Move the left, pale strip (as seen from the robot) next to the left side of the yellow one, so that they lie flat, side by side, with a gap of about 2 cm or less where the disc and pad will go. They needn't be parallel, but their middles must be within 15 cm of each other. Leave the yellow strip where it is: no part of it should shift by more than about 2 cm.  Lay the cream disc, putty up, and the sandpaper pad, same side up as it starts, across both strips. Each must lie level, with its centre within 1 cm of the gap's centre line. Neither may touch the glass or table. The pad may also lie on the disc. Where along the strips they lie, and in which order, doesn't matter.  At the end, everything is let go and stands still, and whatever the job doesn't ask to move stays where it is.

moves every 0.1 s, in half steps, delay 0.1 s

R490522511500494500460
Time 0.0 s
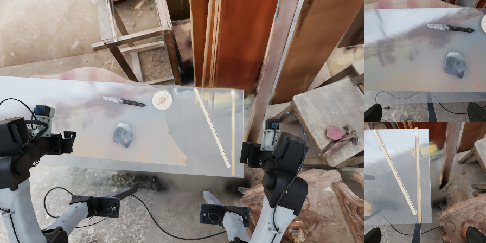C578 R559690269506588547599499490092 L398688281502589546600502491092

R480544521498490500460
R463580540496480497475
R450594555501474496495
R446604568505470495500
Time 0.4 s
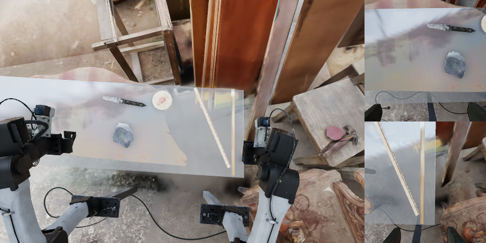C578 R554703272500591541600501498049 L398688281502589546600502491092

R449606577507470495500
R451606585509468493500
R450614591507468493500
R446618590507466495500
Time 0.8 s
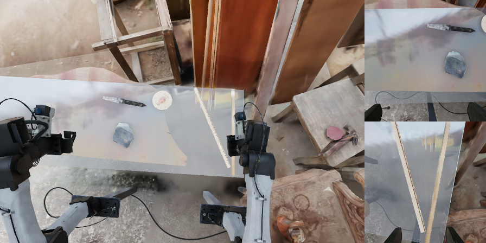C578 R545723281494592538599500514049 L398688281502589546600502491092

R444616590507466495500
R446604590509468495500
R447594588509470495500
R454568580509480497500
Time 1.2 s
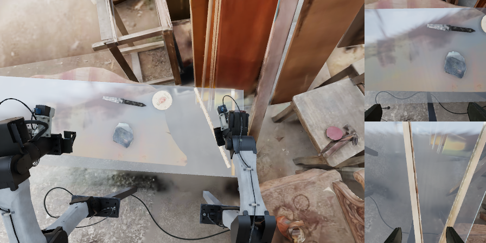C578 R537745294490593535595499530049 L398688281502589546600502491092

R460550568508488499500
R470524556508492499500
R477506551510496500500
R485494542510498500500
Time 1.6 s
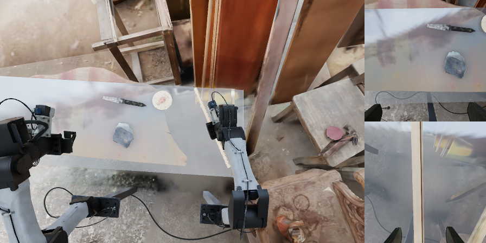C578 R533751300489593535594499534049 L398688281502589546600502491092

R489492529508498499500
R493494519
R493494515
R494494513
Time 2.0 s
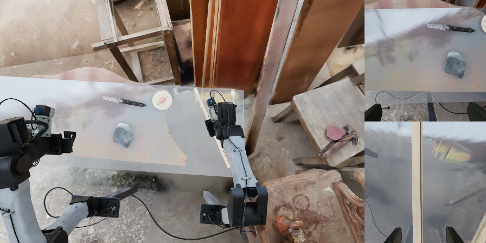C578 R533751302488592537594498534049 L398688281502589546600502491092

R492496513
R492496513
R494494513
R492496513
R492496513
R494496513
R494496513
R494496513
R494496513
R494496513
R494496509
R495498505
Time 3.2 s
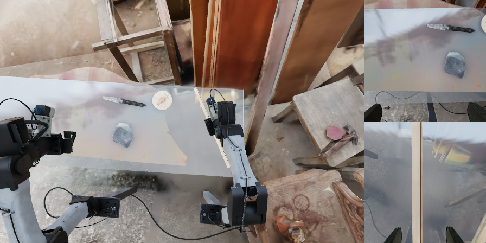C578 R532750303488592538594498535049 L398688281502589546600502491092

hold
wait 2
R496518497494502499500
R493538491488502500500
R494548487486502500500
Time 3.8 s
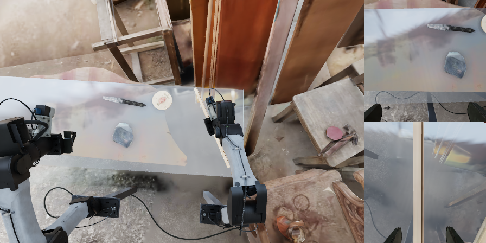C578 R531753303488593535593499536049 L398688281502589546600502491092

R496548485486504500500
R500540486488504500500
R500536486488504498500
R503534484488504498500
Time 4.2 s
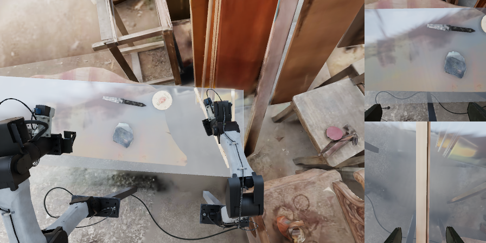C578 R530759302488595530593500536049 L398688281502589546600502491092

R503532484490504498500
R502518488494504499500
R501506492
R502504490
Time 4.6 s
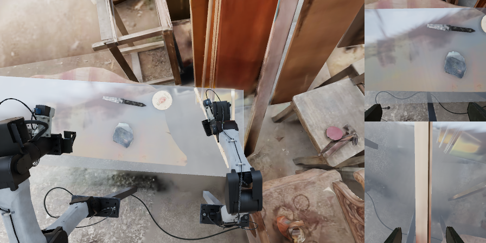C578 R530761302489595528594500535049 L398688281502589546600502491092

R502504490
R504504490
R504504490
R504504490
R502504490
R504504490
R502504490
R502504490
R502504490
R502504490
R502504490
R502504490
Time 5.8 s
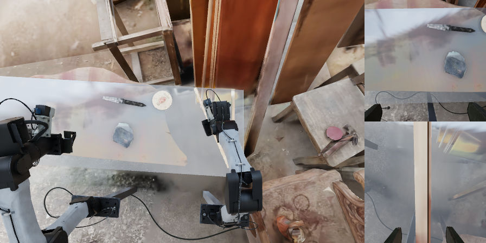C578 R530761302489595528594500534049 L398688281502589546600502492092

R502504490
R502504490
R502504490
R502502490
R502504490
R501502492
R501502494
R501502494
R501502494
R501502494
R501502494
R501502494
R501500496
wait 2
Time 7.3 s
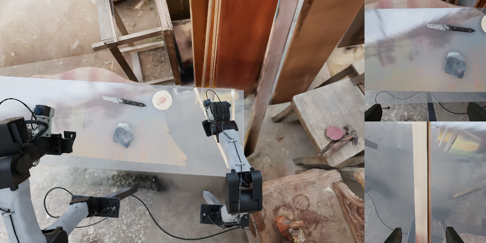C578 R531762301490596528594501534049 L398688281502589546600502492092

R500500498500498500494
R500500498500498500494
R500500498500498500488
R500498500500500500488
R500498500500498500488
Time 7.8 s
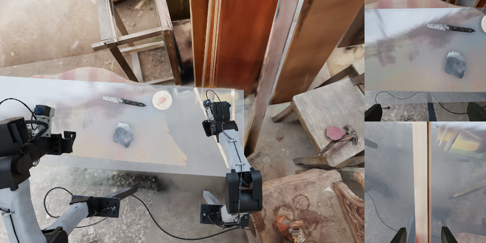C578 R531762301490596527594500534033 L398688281502589546600502492092

R500498500500498500488
R500498500500498500488
R500498500500498500488
R500498500500498500489
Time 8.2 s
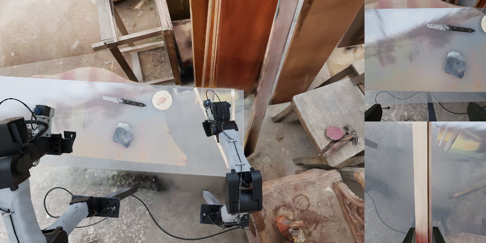C578 R531762301490596527594501534016 L398688281502589546600502492092

R500498500502500500491
R500498500502500500492
R500498500500500500495
R500498500500500500495
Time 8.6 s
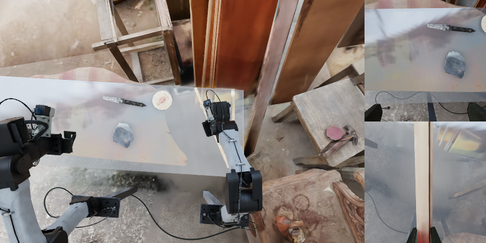C578 R531762301490596527594501534014 L398688281502589546600502492092

R499476504508500501504
R499454508514500502500
R512426512524506502500
R523398518534510504500
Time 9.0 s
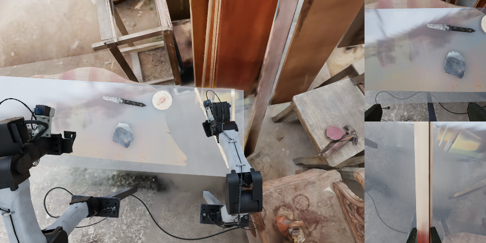C578 R531760300489595529594500534014 L398688281502589546600502492092

R555410513530534505500
R582436508521554506500
R595474502513566506500
R589496499510568504500
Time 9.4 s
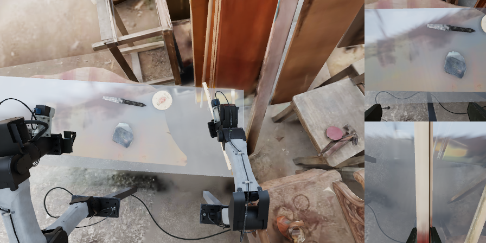C578 R539750299494592538599499517014 L398688281502589546600502492092

R566504503506550503500
R551502512506534501500
R536502518506520501500
R523510518504514501500
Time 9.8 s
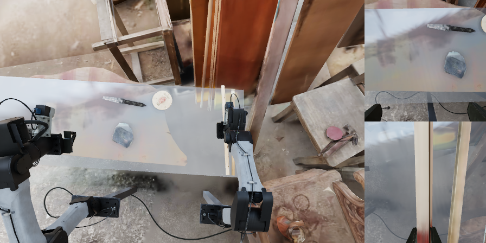C578 R546753296500594535600500498014 L398688281502589546600502492092

R515510519504510501500
R515508519504508499500
R515500521506508499500
R515496521508506499500
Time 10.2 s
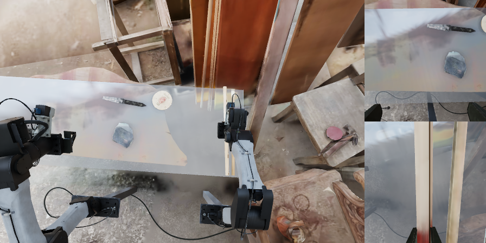C578 R546755296501594533600501497014 L398688281502589546600502492092

R515496521508506499500
R515496521508506499500
R515496521508506499500
R515496521508506499500
R511498520506506499500
R508498515506504499500
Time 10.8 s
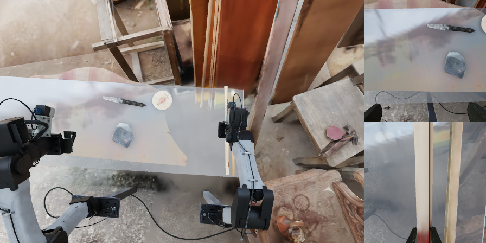C578 R547755297501594535600501495014 L398688281502589546600502492092

R504496513
R502494511
R503494509
R503494507
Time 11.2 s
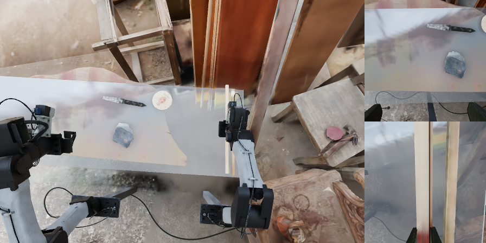C578 R547755298501593536600500495014 L398689281502589546600502492092

R503496507
R503494507
R503494507
R501496506
R501496506
R503496507
R501496506
R501496504
R501496504
R501496504
R501496504
R502508502498504500500
R502522500494506501500
R501532496490504500500
R499534496490504500500
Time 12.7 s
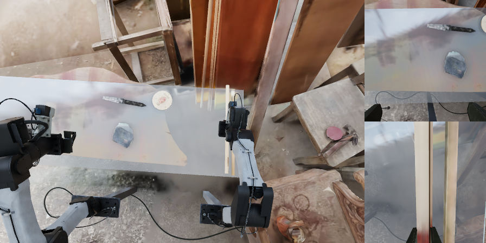C578 R548758297502594533600500493014 L398689281502589546600502492092

R499526496492502501500
R498522498492500501500
R498510502496500499500
R499500504
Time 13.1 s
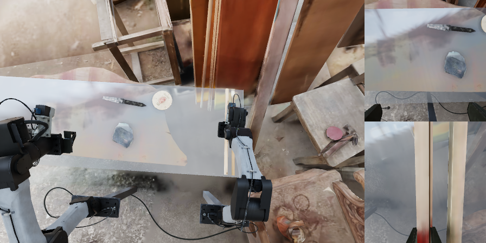C578 R548762296502596529600500492014 L398689281502589546600502492092

R499498504
R499498504
R499498504
R499498504
R499498504
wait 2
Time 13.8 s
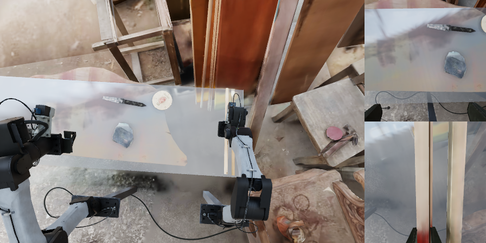C578 R548762297503596529600500491014 L398689281502589546600502492092

hold
R496500497
R497500495
R497500495
R499502496
R499502496
R499502496
R499500496
R499500496
R499500496
R499500496
hold
R498500498500500500514
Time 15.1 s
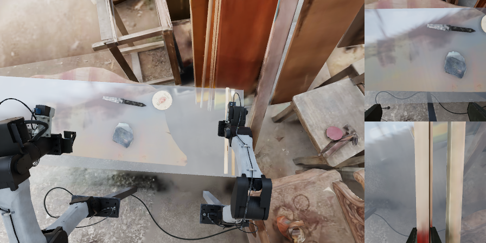C578 R548761297503596530600500491014 L398689281502589546600502492092

R498500498500500500505
hold
R501500496
R501500496
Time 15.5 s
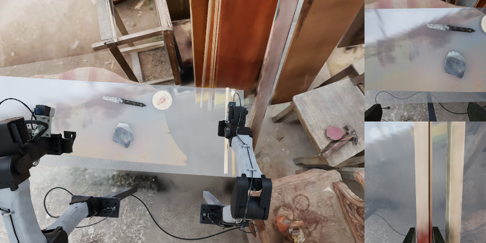C578 R548761297503596530600500491020 L398689281502589546600502492092

R501500496
R499500496
R500482500506500501500
R499462504512500500500
R501440508518500499500
R500416514525498498500
R500418512524500500500
R501432508520500499500
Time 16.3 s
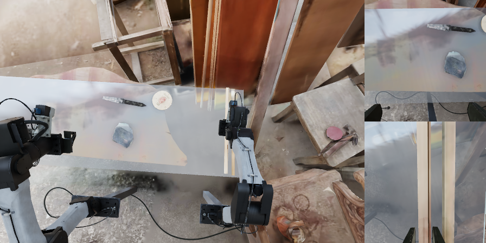C578 R548754299503593537600500491020 L398689281502589546600502492092

R499458504512500500500
R498472502508498499500
R498478500506498501500
R500478502508500501500
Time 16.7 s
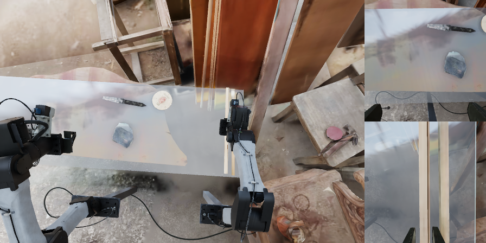C578 R548751299503592539600500491020 L398689281502589546600502492092

R500478502508500501500
R498478502508498499500
R498478502508498499500
R498478502508498499500
R498478502508498499500
R498478502508498501500
R500482502506500501500
R500488500
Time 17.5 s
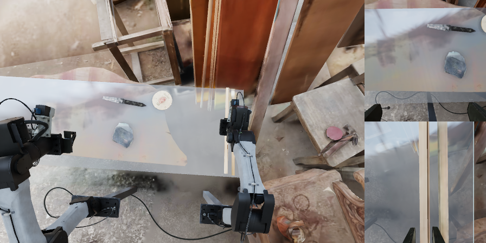C578 R548750300503591541600500491020 L398689281502589546600502492092

R498488502
R498488502
R498488500
R498488500
R498488502
R498488500
R498488502
R498488502
R498488502
R498488500
R498488500
R498488502
R498490500
R470488499506498501540
R442488496508498501540
R396488493510498502540
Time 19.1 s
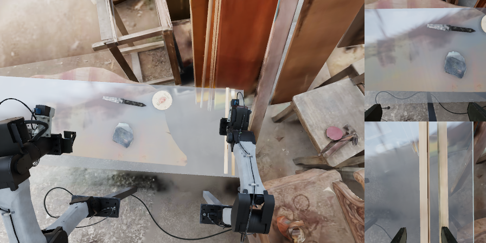C578 R546749300503591542600500491059 L398689281502589546600502492092

R360492489512498504533
R345494491513500504524
R347492495515504505507
R352490498517508505500
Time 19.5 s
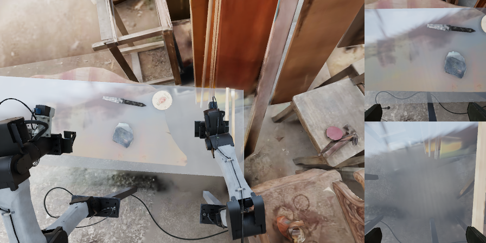C578 R520748297499590544600502499091 L398689281502589546600502492092

R354492502517510505500
R350492510517512507500
R347496515517512507500
R348498511515512505500
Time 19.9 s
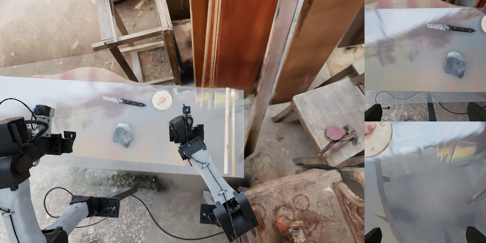C578 R491747294496586550600504501091 L398689281502589546600502492092

R349500507515512505500
R351502504513510504500
R354506498510510502500
R357510494508510499500
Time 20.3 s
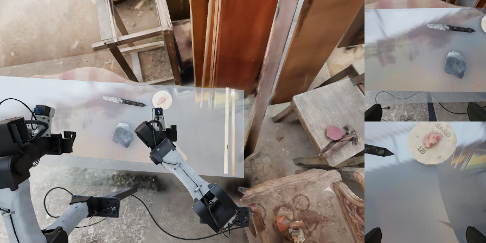C578 R466745295492583556600509502091 L398689281502589546600502492092

R359514495509508497500
R369524492509508495500
R377532494507508493500
R409542497504508490500
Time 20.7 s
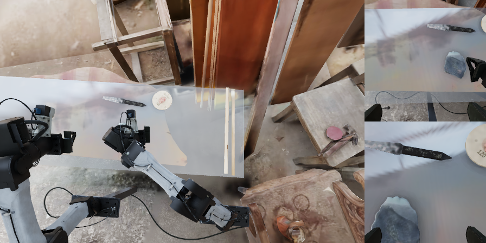C578 R440744294488579560599513502091 L398689281502589546600502492092

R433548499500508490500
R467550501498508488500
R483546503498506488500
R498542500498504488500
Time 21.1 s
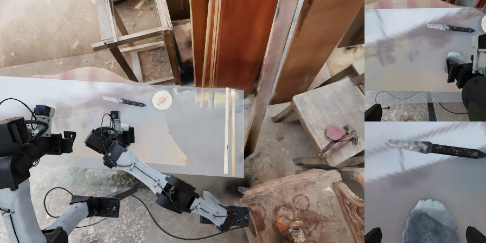C578 R429747295489579561599513500091 L398689281502589546600502492092

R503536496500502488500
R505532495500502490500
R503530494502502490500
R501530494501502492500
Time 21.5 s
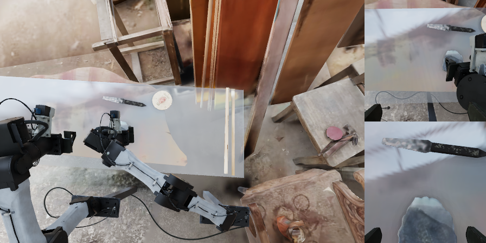C578 R429748295491579561599512500091 L398689281502589546600502492092

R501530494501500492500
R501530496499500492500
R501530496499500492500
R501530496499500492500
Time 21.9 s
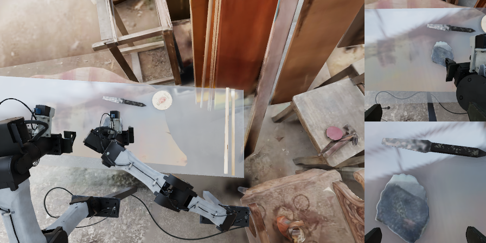C578 R429748295491579561599512499091 L398689281502589546600502492092

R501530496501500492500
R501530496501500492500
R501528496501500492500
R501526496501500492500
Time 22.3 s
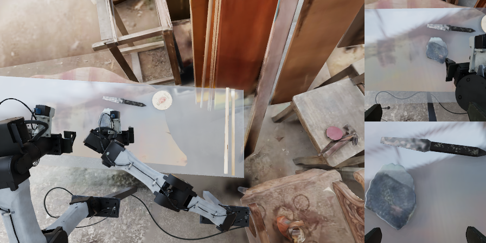C578 R429748295492579561599511499091 L398689281502589546600502492092

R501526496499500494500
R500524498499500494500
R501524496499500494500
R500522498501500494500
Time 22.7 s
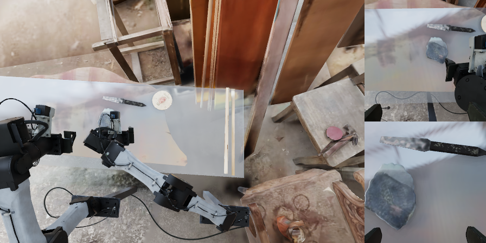C578 R429748295492579561599510499091 L398689281502589546600502492092

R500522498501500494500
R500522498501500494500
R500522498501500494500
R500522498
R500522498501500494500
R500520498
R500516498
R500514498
